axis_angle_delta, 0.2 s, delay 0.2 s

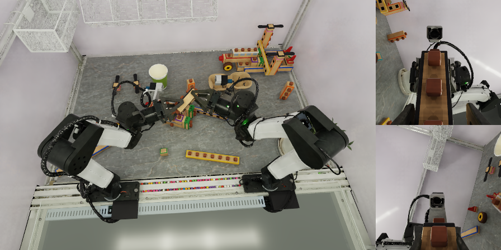R 288 -31 231, 48 87 11, 27 -3 -96, 31. L 251 20 225, 24 -96 13, -26 6 96, 53. Camera -163 7 844, 47 -1 -88, -6 -100 -2

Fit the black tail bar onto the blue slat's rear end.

right position: 0.0 0.0 0.0; rotation: 0.39 0.91 0.11 0.1; gripper: 0.0
left position: 0.5 0.0 -0.5; rotation: 0.55 -0.04 0.83 1.8; gripper: 5.4
